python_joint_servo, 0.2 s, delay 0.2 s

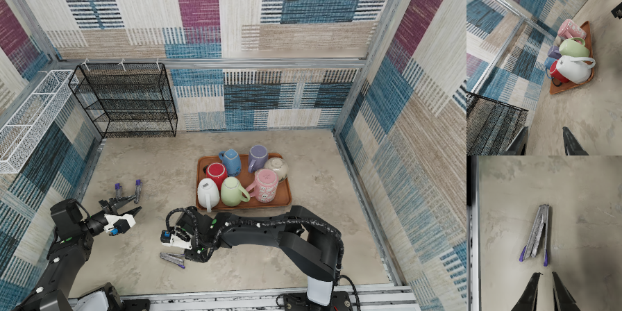R joints 64 104 65 -22 -10 -18, 160 92 58, 4 51 -86, 100 -10 -1, 16. L joints 23 59 23 4 70 89, 275 249 180, 64 -75 -18, -49 -21 -84, 39. Camera -123 -58 883, 64 -1 -77, -3 -100 -2
right.servo_j([1.112, 1.809, 1.129, -0.388, -0.178, -0.313])
right.gripper.move(0.016)
left.servo_j([0.404, 1.028, 0.402, 0.077, 1.219, 1.562])
left.gripper.move(0.039)

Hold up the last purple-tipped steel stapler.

right.servo_j([1.121, 1.812, 1.107, -0.344, -0.136, -0.297])
left.gripper.move(0.040)
